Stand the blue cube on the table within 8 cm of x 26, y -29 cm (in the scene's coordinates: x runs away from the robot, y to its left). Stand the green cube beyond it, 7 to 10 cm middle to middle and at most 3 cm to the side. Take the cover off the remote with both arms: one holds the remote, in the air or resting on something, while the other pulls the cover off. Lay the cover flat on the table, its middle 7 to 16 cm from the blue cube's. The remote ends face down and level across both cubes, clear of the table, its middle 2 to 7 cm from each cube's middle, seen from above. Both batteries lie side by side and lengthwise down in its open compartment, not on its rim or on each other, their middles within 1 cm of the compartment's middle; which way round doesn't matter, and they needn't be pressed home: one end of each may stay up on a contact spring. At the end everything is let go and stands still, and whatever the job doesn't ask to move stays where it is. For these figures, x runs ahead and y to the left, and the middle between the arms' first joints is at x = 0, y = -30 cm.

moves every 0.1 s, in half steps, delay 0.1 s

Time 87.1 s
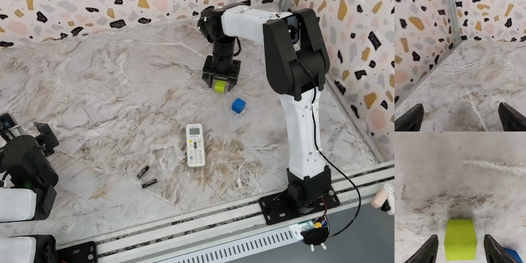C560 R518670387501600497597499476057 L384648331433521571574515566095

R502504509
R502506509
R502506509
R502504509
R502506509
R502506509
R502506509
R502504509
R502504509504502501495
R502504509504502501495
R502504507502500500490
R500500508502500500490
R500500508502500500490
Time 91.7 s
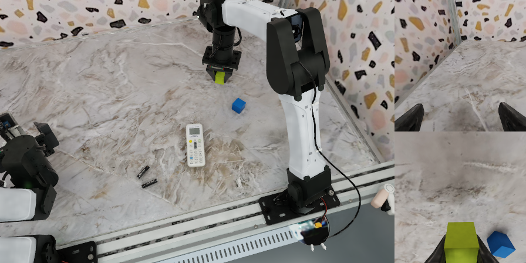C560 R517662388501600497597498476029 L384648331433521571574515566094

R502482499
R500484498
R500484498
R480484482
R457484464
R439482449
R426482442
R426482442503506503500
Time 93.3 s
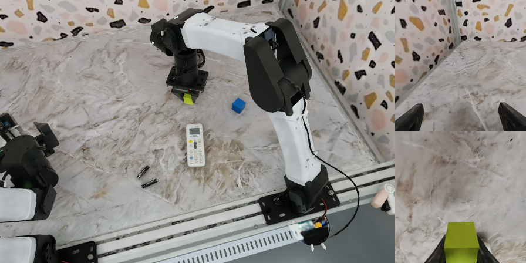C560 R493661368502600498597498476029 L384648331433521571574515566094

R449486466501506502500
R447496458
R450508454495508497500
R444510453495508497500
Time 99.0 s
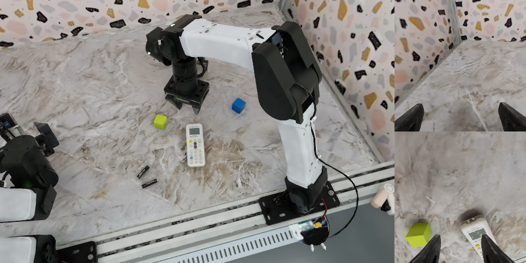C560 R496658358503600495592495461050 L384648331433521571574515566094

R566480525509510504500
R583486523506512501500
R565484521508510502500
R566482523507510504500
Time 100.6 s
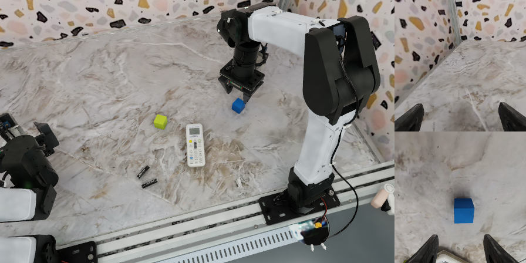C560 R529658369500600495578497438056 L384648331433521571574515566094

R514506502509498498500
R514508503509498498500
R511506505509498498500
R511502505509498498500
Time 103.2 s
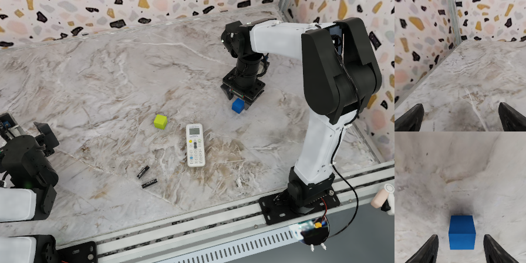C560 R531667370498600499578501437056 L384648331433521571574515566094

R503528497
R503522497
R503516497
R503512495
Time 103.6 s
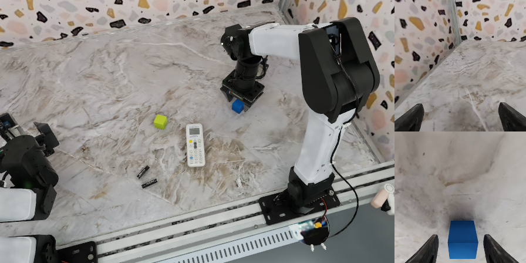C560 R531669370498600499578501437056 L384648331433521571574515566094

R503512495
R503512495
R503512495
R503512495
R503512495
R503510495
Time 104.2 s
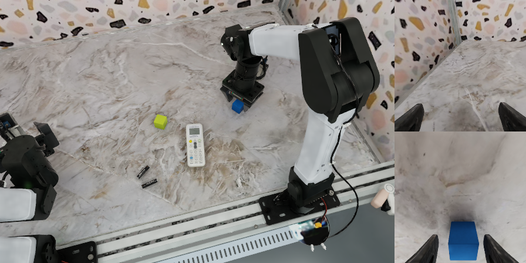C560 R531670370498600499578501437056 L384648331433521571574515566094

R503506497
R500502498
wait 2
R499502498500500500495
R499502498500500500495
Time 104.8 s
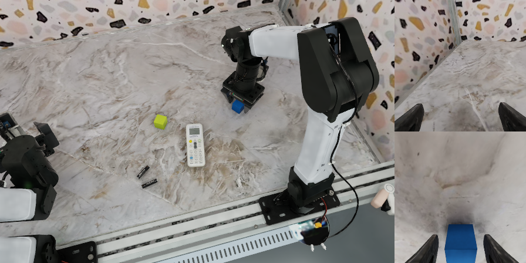C560 R532671369498600498578500438055 L384648331433521571574515566094

R500500498500500500490
R498500500500500500490
R498498500500500500490
R498498500500500500490
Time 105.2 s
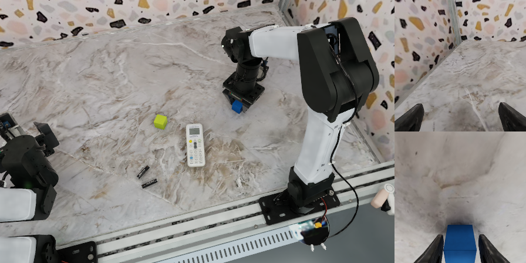C560 R532671369498600498578500438042 L384648331433521571574515566094

R498498500500500500490
R500498500500500500490
R500498500500500500490
R498498500500500500490
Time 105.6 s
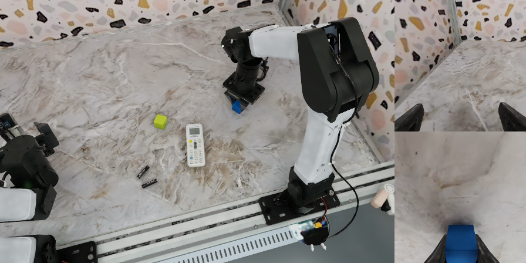C560 R532671369498600498578500438030 L384648331433521571574515566094

R498498500500500500495
R500498500500500500495
R500478500500500500495
R498458500500500500505
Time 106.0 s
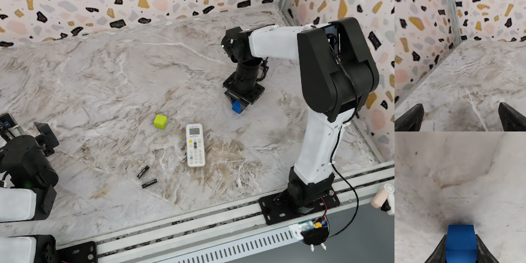C560 R532671369498600498578500438029 L384648331433521571574515566094

R498420501
R497384503
R498404501
R501440494
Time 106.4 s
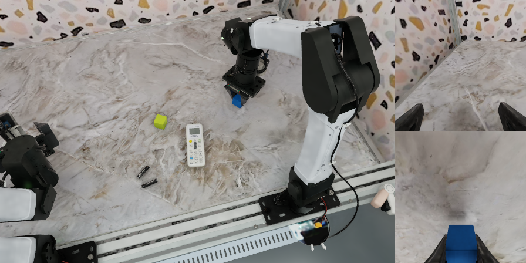C560 R531663371498600498578500438029 L384648331433521571574515566094

R506480485
R503498486
R502504492
R502502492
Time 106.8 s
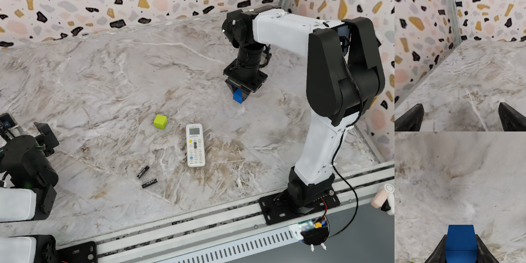C560 R531660370498600498578500438029 L384648331433521571574515566094

R499498498
R498494500
R498492501
R498492500
R498492500
R498492500
R498492500
R498492500
R498492500
R500494500
R500494500
R500494500
R500492502
R477492486502496500500
R454494472502490500500
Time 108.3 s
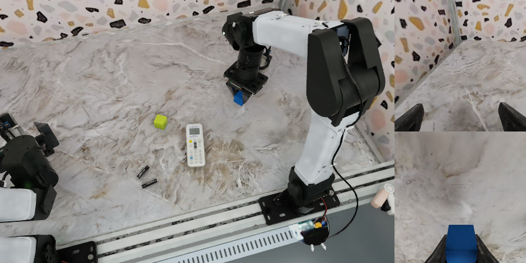C560 R532660369499600497578499438029 L384648331433521571574515566094

R435494457502484500500
R424496450502482500500
R427496453502484500500
R429496455501488502500
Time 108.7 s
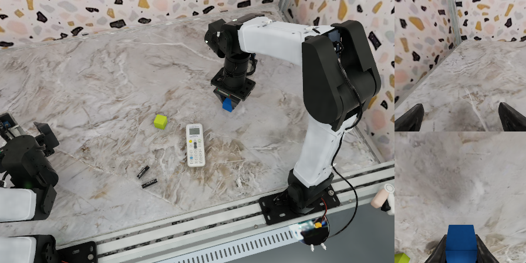C560 R521660362499600497585499447029 L384648331433521571574515566094

R429496455501488502500
R426496457501488502500
R424496456502488500500
R420494459501488502500
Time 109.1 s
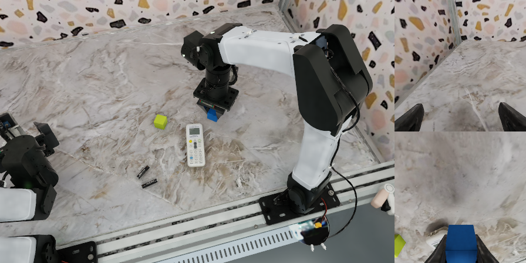C560 R510660354499600497590499456029 L384648331433521571574515566094

R419496463502490500500
R421502461500490500500
R422506458499492498500
R424506458499492498500
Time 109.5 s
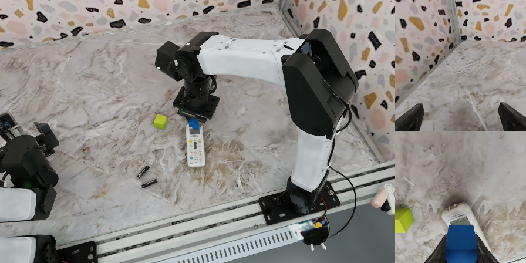C560 R497659347498600499594502465029 L384648331433521571574515566094

R424506456499494498500
R426508457497496497500
R434508459497498495500
R452508469
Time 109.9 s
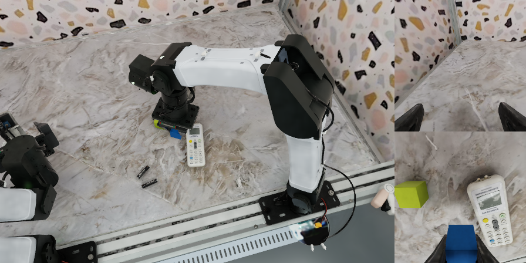C560 R485659339497600499596503471029 L384648331433521571574515566094

R467518477
R476526481497504495500
R475532485
R474530489
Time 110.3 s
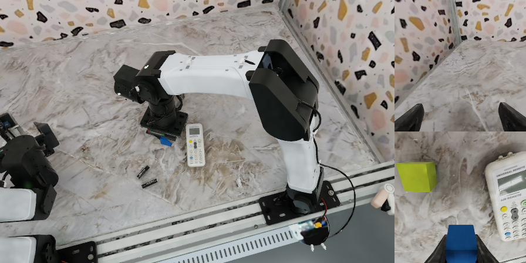C560 R480661335499600498596501472029 L384648331433521571574515566094

R474524489500500500500
R474516496
R480518499
R485522502
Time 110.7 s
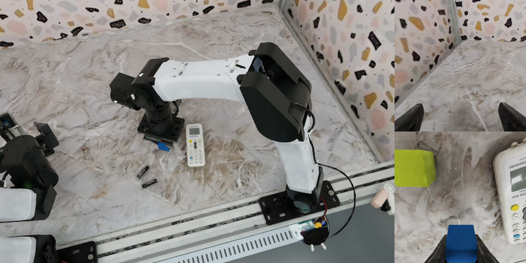C560 R478664333499600498596500473029 L384648331433521571574515566094

R489528501
R492532500
R496530499
R499528498
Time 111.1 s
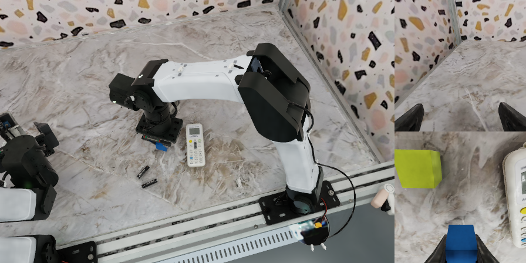C560 R476665334497600498596502473029 L384648331433521571574515566094

R499524498
R499522498
R501520496497502495500
R501520496498502493500
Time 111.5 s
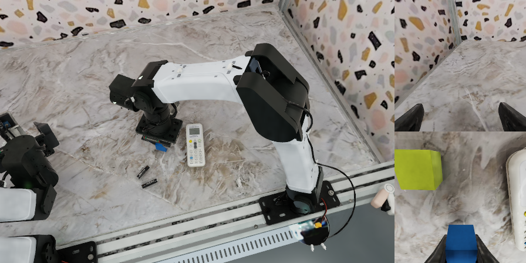C560 R476666334497600499596502473029 L384648331433521571574515566094

R501520496498502493500
R501520496500502494500
R500518498
R500516498
R500516498
R500516498
R500516498
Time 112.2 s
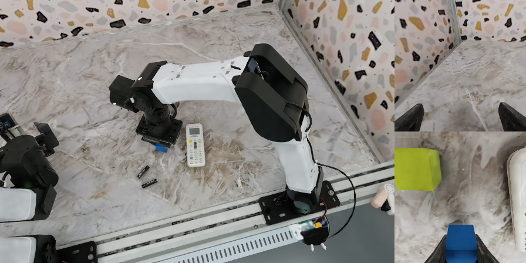C560 R476666334498600498596502472029 L384648331433521571574515566094

R500514498
R500508500
hold
R499498504
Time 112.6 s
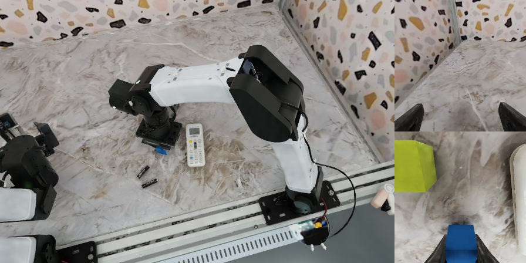C560 R476668333500600497596500472029 L384648331433521571574515566094

R499498504
R499498504
R499498504
R499498506
R499498504
R497498503
R499498504
R499498506
R499504506
R497508505
R499514506
R499520506500500500500
R501518504
R503514505
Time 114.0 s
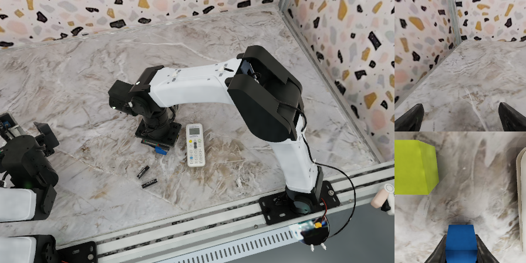C560 R476670333499600498596500472029 L384648331433521571574515566094

R503508503500500500518
R503506503500500500518
R506504501500500500512
R506504501
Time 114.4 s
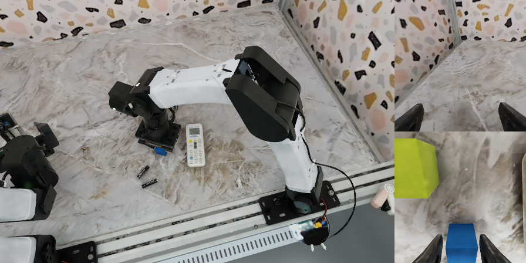C560 R475670333499600498596500472046 L384648331433521571574515566094

R506488501
R504470501
R506436501500492500500
R508402502502484500500
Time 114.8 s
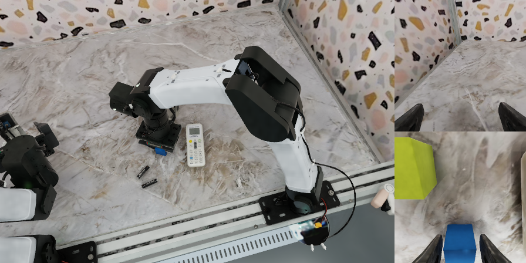C560 R476670333500600497596500472046 L384648331433521571574515566094

R532384496502472500508
R565380488504462501508
R594410480502462499518
R605444477502464499514
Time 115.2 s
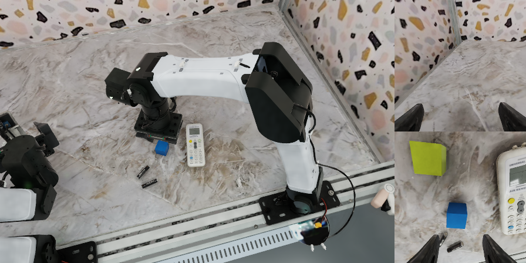C560 R478657332498600498599501483057 L384648331433521571574515566094

R603478483501470494507
R579506491503474495505
R554514497504476499505
R537518501506478501500
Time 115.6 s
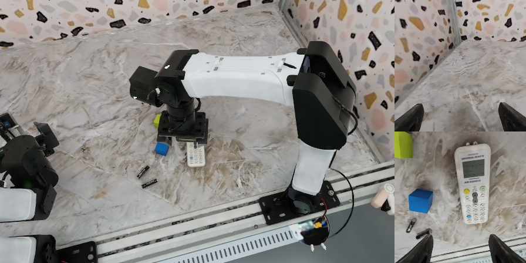C560 R493654328502600497600498496070 L384648331433521571574515566094

R523514506505482505500
R514508510506484508500
R512504509506486508500
R508496510506490508500
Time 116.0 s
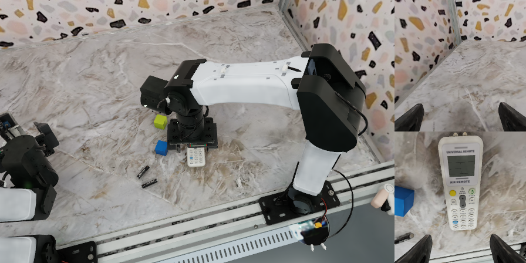C560 R498659326504600496600496504071 L384648331433521571574515566094

R503496511506494508500
R501500511507496506500
R501506511505496505500
R502506509505498505500
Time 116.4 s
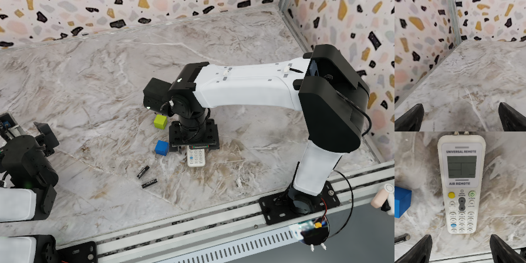C560 R498660327503600497600497506071 L384648331433521571574515566094

R502502509505498505500
R502498509
R502494509
R502492509
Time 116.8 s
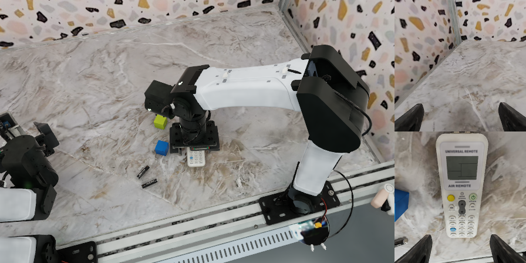C560 R498662327502600498600498507071 L384648331433521571574515566094

R504492509
R504492507
R504492507
R502490507
R502490507
R502490507
R502490507
R502490507
R503492505
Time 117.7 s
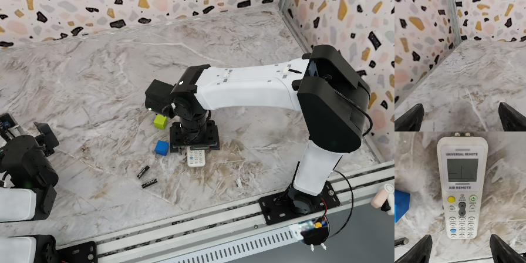C560 R498662327501600498600499507071 L384648331433521571574515566094

R501496502
hold
hold
hold
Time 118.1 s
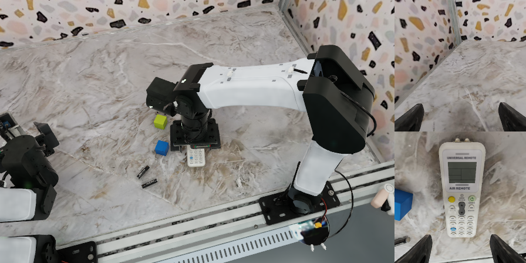C560 R498661328500600499600500507071 L384648331433521571574515566094

R502514500
R500526502
R500536502
R497538503
R495538505500502500500
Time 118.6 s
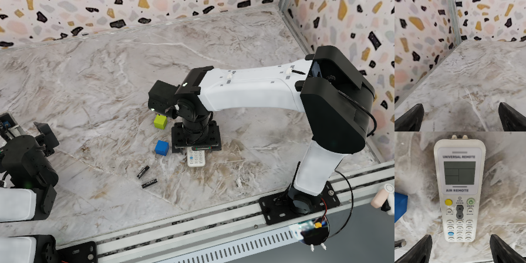C560 R499663328500600499600500507071 L384648331433521571574515566094

R495536505
R495532503
R498530501
R498530501
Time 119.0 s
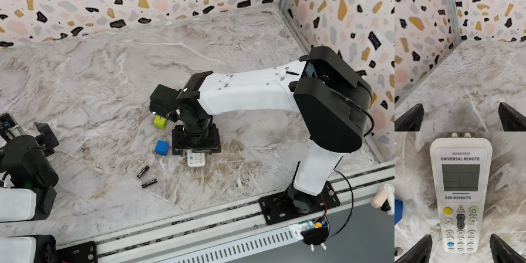C560 R499667328499600500600501507071 L384648331433521571574515566094

R498532501
R498530501
R500524500
R500518500
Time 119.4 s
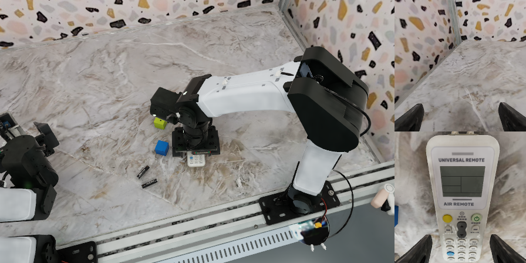C560 R499669328499600500600501507071 L384648331433521571574515566094

R500514500
R500514500
R502514499
R502514499497502495500
R502514499497502495500
R502514499497502495500
R502514499497502495500
R502514499497502495500
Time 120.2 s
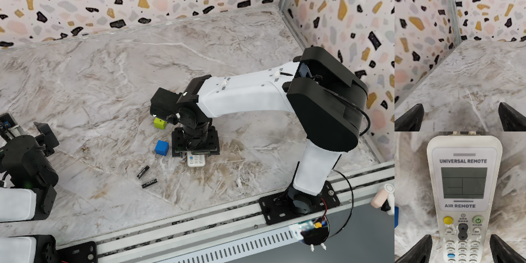C560 R498670328499600500600501507071 L384648331433521571574515566094

R502512500
R500504500
hold
hold
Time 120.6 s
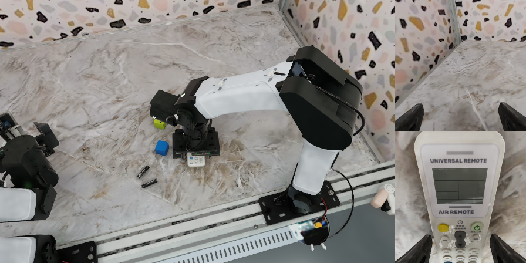C560 R499671328501600499600499507071 L384648331433521571574515566094

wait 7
R498500500500500500460
R496498499500500500460
R498500500500500500460
R498498500500500500460
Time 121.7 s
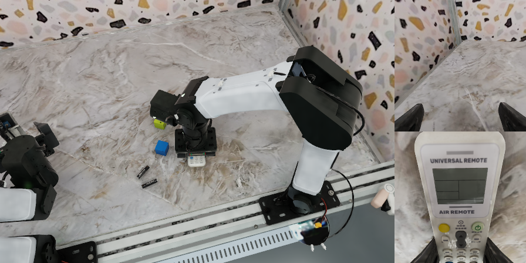C560 R499671328501600499600499506048 L384648331433521571574515566094

R496498501500500500460
R498498500500500500460
R496478499
R496458501
R496416501
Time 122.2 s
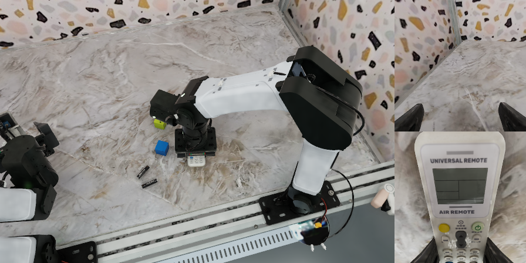C560 R499671328501600499600499506048 L384648331433521571574515566094

R500382500
R505406495
R514446493
R523492489
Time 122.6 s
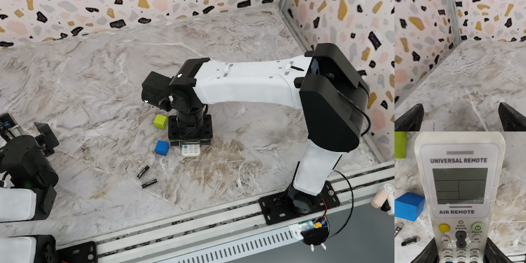C560 R496658330498600500600502506048 L384648331433521571574515566094

R519510490497498495490
R514514493
R512510495
R505504497
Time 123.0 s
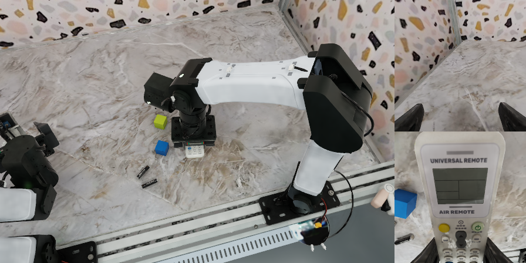C560 R498658328501600499600499506048 L384648331433521571574515566094

hold
hold
R503500497
R502500499
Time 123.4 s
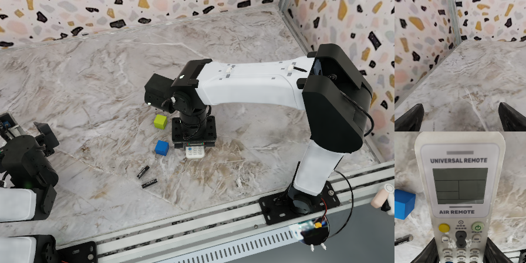C560 R498659328501600499600499506048 L384648331433521571574515566094

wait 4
R500496498
R500496498
R500496500
R500496500
R495490503499506510490 L504488501506502493464
R490486508499510518490 L506474501511504488464
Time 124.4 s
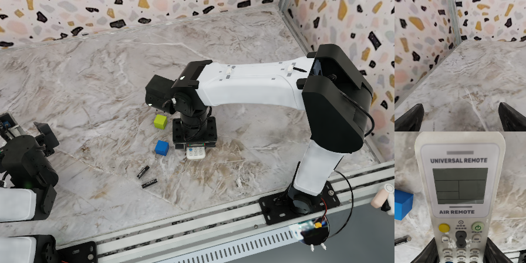C560 R499660328501600499600499506048 L384648331433521571574515566086

R484480513496518530490 L524460504522510479460
R475474516496524540490 L537456507526516470460
R469472517494526548490 L549470510526520463466
R461470517493526552490 L554484514523524458486
